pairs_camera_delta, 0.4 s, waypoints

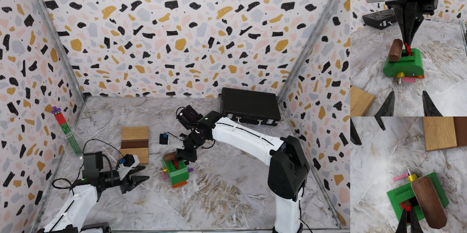R 6 163 808, -49 63 60, 3 -68 74, 5. L -117 212 776, 86 -6 51, 41 67 -61, 39. Camera 848, 3 -66 -75

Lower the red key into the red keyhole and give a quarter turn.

R: position x=+1 y=+8 z=-1 rotation rx=-1.9 ry=-17.7 rz=-15.4 grip=-5 | L: position x=+0 y=+0 z=+0 grip=+1
